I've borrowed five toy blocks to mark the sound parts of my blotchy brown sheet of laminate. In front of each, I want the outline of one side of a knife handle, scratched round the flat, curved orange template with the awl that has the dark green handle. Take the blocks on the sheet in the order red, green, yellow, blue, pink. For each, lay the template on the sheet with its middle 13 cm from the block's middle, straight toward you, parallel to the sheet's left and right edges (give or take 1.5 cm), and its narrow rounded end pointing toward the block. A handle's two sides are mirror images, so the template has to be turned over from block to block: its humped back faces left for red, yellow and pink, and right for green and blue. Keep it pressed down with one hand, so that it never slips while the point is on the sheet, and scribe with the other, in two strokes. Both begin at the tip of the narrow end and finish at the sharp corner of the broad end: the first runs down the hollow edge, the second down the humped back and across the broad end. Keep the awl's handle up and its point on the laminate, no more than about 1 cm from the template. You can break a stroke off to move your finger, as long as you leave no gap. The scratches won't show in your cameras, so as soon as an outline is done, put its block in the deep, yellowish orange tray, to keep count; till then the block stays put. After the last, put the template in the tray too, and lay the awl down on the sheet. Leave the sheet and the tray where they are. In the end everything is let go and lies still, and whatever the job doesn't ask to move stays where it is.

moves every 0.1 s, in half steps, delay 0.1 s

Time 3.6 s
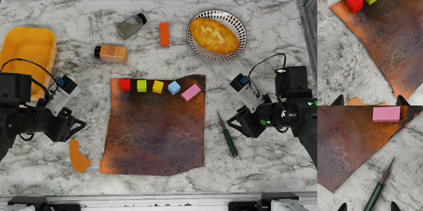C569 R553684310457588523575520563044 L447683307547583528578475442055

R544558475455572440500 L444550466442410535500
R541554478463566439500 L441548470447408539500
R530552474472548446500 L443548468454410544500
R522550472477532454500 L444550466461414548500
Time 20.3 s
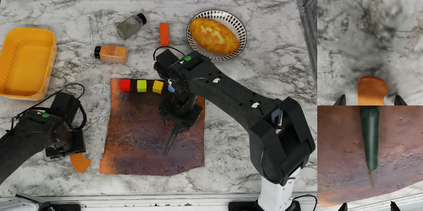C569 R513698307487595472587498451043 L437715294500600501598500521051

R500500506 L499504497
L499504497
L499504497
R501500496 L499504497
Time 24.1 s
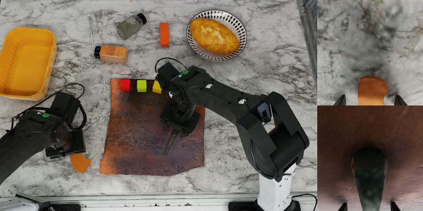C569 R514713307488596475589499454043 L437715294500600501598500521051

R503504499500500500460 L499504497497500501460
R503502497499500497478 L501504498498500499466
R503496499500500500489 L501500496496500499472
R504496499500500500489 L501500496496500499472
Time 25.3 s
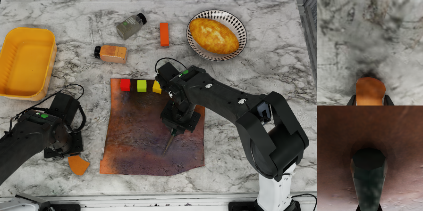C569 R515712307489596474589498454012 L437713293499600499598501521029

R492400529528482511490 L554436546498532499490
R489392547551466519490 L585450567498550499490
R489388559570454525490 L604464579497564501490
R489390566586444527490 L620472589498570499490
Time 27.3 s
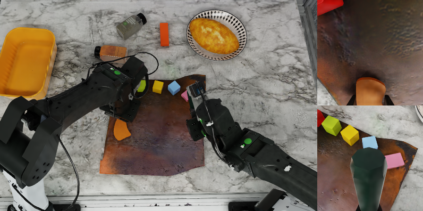C569 R526689319471569567590496543012 L474713320500600501593501463029

R479432518523498520490 L503502503
R480438516519500519490 L503498503
R484456511514500515490 L503496503
R489476507508500509490 L504492506
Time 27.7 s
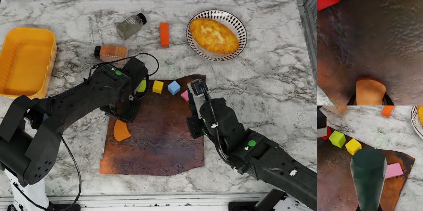C569 R525684320467562571590499543012 L474714320499600500593501462029

R492486506504500506490 L503494503
R497492503 L501496503
R497494501
hold
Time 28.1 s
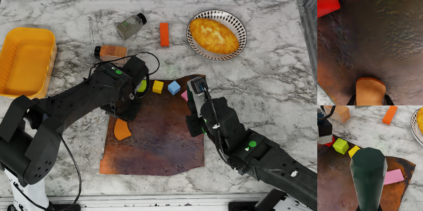C569 R524681321465559573590500543012 L474713321499600500592501462029

hold
L500500500498500499516
L500500500500500500516
L499496497498500499514
L497494497
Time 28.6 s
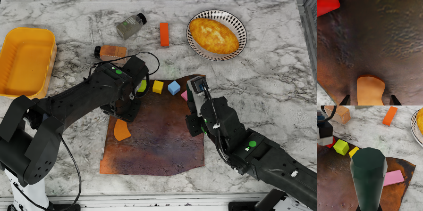C569 R523681321465558573590500543012 L474713320499600500592501462041

L499468497
L503442499501498496500
R503504499 L516420503505496485500
L526406504507492473500
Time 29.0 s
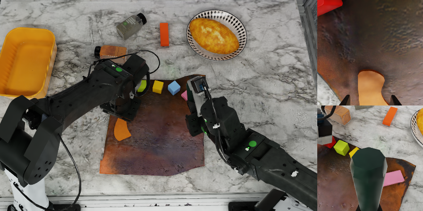C569 R523681321465558573590500543012 L474711320498600499592501461041

L537402502513486449500
L549404504518482428500
R501504498 L539414498522478408500
L531422496525478394500
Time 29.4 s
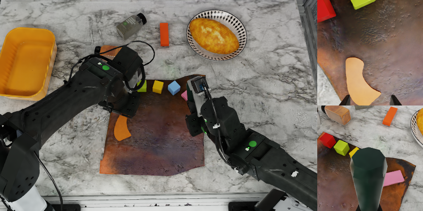C569 R523681321465558573590500543012 L479698319520598504592483465041

L516436484528482391500
L510438478534488393500
L498464470528490410500
L486486466523492425500
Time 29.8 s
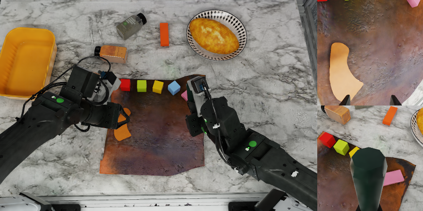C569 R523681321465559573590500543012 L476695313555582514582450474041

L480512466511492453500
L470528463502490475500
L485508482505494485500
L496490501508496488500
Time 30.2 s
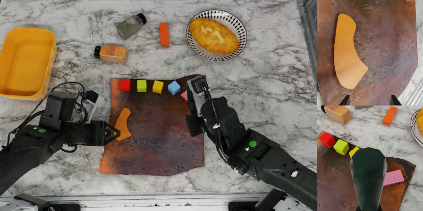C569 R523681321465559573590500543012 L469702303570568519571432481041

L505480510510498489500
L505480510510500489500
L505482510510500489500
L504482508510500491500
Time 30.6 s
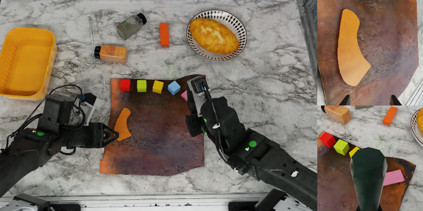C569 R523681321465559573590500543012 L469702302571568520570431482041

L504486506509500492500
L504490501506500496500
hold
hold
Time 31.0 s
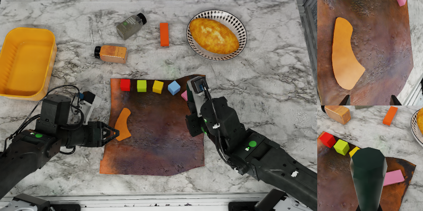C569 R523681321465559573590500543012 L469700304574564523568429479041

hold
hold
R477464520513504513490 L497502501500500500460
R454428537527508528490 L499500504500500500460
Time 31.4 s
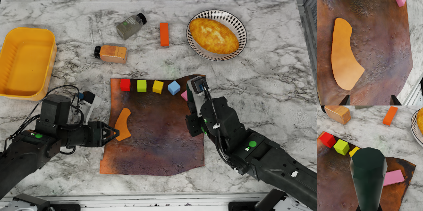C569 R523681321465559573590500543012 L469700304574563523567429479041

R412402549540510545490 L501498511504498499477
R380386555548510558490 L505498516507498498500
R355396548547504566490 L511504525511498497500
R344404543546502570490 L518514529511496497500
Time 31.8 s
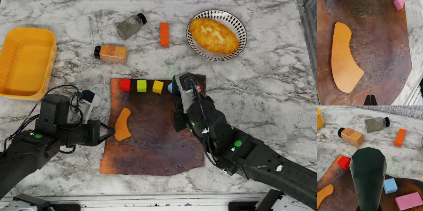C569 R509674325457543579589509544012 L470699305575562525567429477000

R347444535537500565490 L523532527509498499500
R354478527531496559490 L524544523506498500500
R378514518521496545490 L518552515501500503500
R398534514513496532490 L513552506498500506500
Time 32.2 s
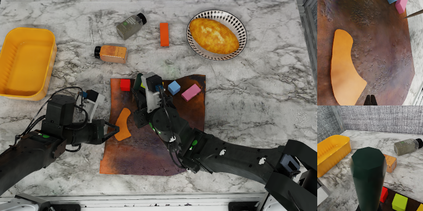C569 R484676328446522581584522550012 L472704307576560526565428477000

R435530504507498517490 L505548497495498509500
R461526496504498508490 L497546489492498510500
R490516492501500503490 L492542485489498513500
R501514492500500500490 L488540485487496513500
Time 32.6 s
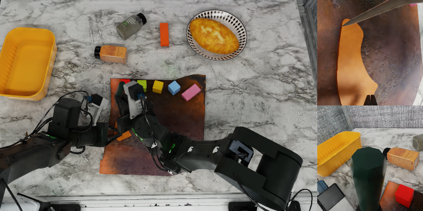C569 R473684327442519579581525553012 L473710306575562524566428479000

R506514494 L490534486489498513500
R508514494 L491532484490498511500
R510514495 L492528487490498511500
R509510499 L492526487490498509500
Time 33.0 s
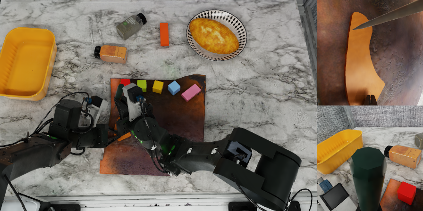C569 R473686326441520578580525554012 L472712306573564523568429481000

R508508501 L492526487490498509500
R506506500 L492526487490498509500
R506506500 L492526487490500509500
R506506500 L492526487490500509500
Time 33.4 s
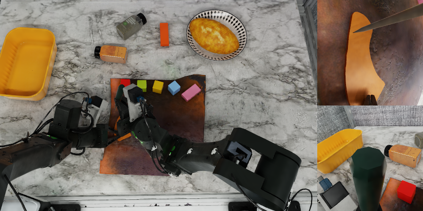C569 R473686325441520578580525554012 L472712306573564523568429481000

R506506502 L494526487492500510500
R504506501 L492526487492500510500
R502506501 L494524487492500510500
R502508501 L492524487490498509500
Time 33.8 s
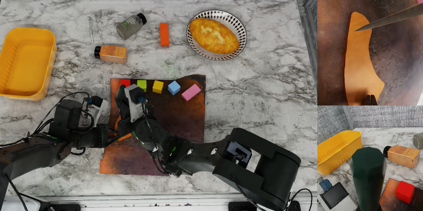C569 R474686325442519579580525554012 L473712306574564523568429481000

R500506500 L492524487490498509500
L492524487490498509500
L492524487490498509500
L492524487490498509500
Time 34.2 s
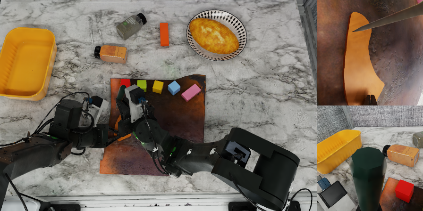C569 R474686325442519579581525553012 L473712306574564523567429481000

L490524486490498509500
R504506493499498497490 L490524486490498509500
R507512485497496495490 L490524486490498509500
R511516480497496495490 L491524484490498509500
R509510480497496495490 L490524486490498509500
R506500483 L490524486490498509500
R503492486 L491524484490498509500
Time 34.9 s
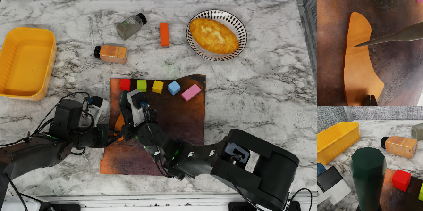C569 R476691323442523578581523554012 L473712306574564523567429481000

R501488490500498500490 L492524487490498509500
R502484494 L490524486490498509500
R501482496 L490524486490498509500
R503482497 L490524486490498509500
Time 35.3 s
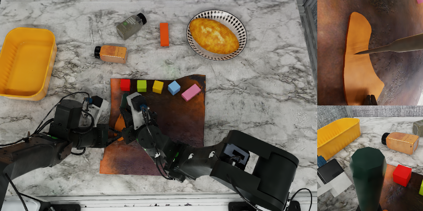C569 R476692321441524577581522554012 L473712306574564523567429481000

R503482497 L492524487490498509500
R503480497 L491524484490498509500
R503482497 L491524484490498509500
R501482498 L490524486490498509500
R500486500 L492524487490498509500
R500494500 L491524484490498509500
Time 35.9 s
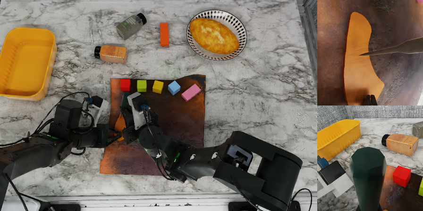C569 R476691321441524577581523554012 L473712306574564523567429481000

L490524486490498509500
L490524486490498509500
L490524486490498509500
L491524484490498509500
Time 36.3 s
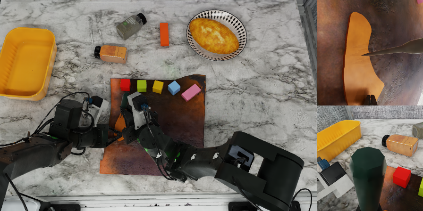C569 R476690321441524577581523554012 L473712306574564523567429481000

L490524486490498509500
L490524486490498509500
L491524484490498509500
R503478503503500505490 L490524486490498509500
R508458507506502508490 L490524486490498509500
R518468546506510508490 L490524486490498509500
R526492585503520505490 L492524487490498509500
R521510600502522501490 L492524487490498509500
R508518596502518501490 L490524486490498509500
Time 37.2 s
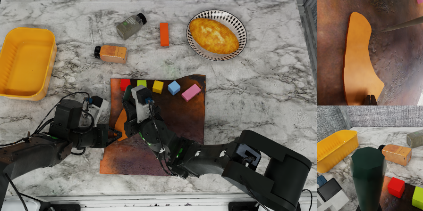C569 R479685327445519581583525551012 L473712306574564523567429481000

R490530566501510498490 L490524486490498509500
R479536550499506497490 L490524486490498509500
R482522511499498497490 L490524486490498509500
R493508477499494497490 L491524484490498509500
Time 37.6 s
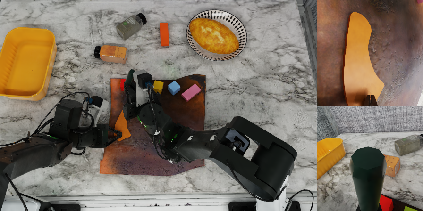C569 R479687338450518585586525545012 L473712306574564523567429481000

R500508468499494497490 L490524486490498509500
R502506469499494497490 L490524486490498509500
R499498485 L490524486490498509500
R503496492 L491524484490498509500
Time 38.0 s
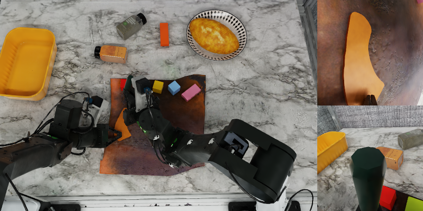C569 R478689334448521583585524547012 L473712306574564523567429481000

R503496497 L490524486490498509500
R501494496 L490524486490498509500
R501492496502498501490 L490524486490498509500
R501492498 L490524486490498509500
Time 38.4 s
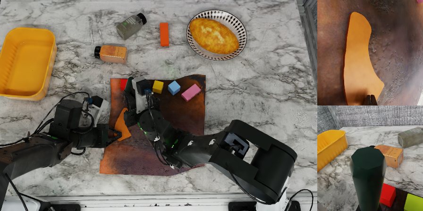C569 R479689333448521583585524547012 L473712306574564523567429481000

R501492498 L490524486490498509500
R501496498 L490524486490498509500
L490524486490498509500
R498496499 L491524484490498509500
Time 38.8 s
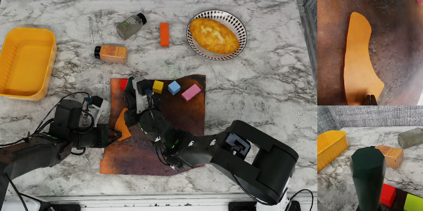C569 R479689333448521583585524547012 L473712306574564523567429481000

R498494499 L490524486490498509500
R497494501 L490524486490498509500
R497494501 L490524486490498509500
R498496499 L490524486490498509500
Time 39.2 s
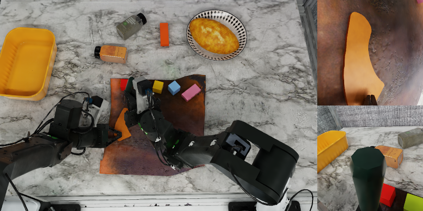C569 R479689333448521583585524547012 L473712306574564523567429481000

L490524486490498509500
L490524486490498509500
L490524486490498509500
L491524484490498509500
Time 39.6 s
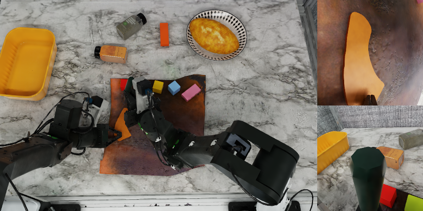C569 R479688333447520583584524548012 L473712306574564523567429481000

L491524484490498509500
L490524486490498509500
L490524486490498509500
R505534497496500494490 L490524486490498509500
R510566495492500487490 L490524486490498509500
R510570495490500486490 L490524486490498509500
R510572495490500486490 L490524486490498509500
R510564495490500486490 L490524486490498509500
R510560495491500489490 L490524486490498509500
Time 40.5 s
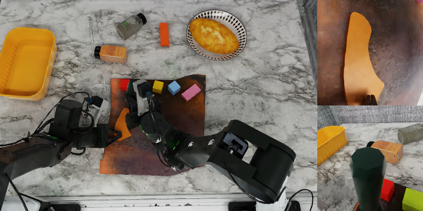C569 R480692332448523582585523548012 L473712306574564523567429481000

R515536501494502492490 L490524486490498509500
R521516507497504497490 L491524484490498509500
R527514503496504494490 L490524486490498509500
R532514498496504494490 L490524486490498509500
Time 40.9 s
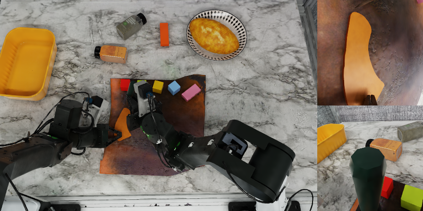C569 R481693331448523582585523548012 L473712306574564523567429481000

R526516485494502492490 L490524486490498509500
R515516473496498494490 L491524484490498509500
R510516472496498494490 L490524486490498509500
R511514472496498494490 L490524486490498509500
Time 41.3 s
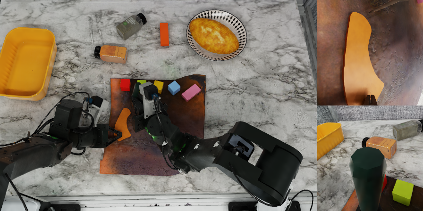C569 R484693330448525582585522547012 L473712306574564523567429481000

R506514475496498494490 L490524486490498509500
R506514477496498494490 L491524484490498509500
R501514479496498494490 L491524484490498509500
R499516478496496494490 L490524486490498509500
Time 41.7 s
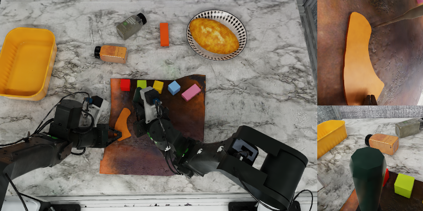C569 R485693326446525581584522549012 L473712306574564523567429481000

R493514477496496494490 L490524486490498509500
R491516476496494494490 L490524486490498509500
R488514473496494494490 L490524486490498509500
R490516473496494494490 L491524484490498509500
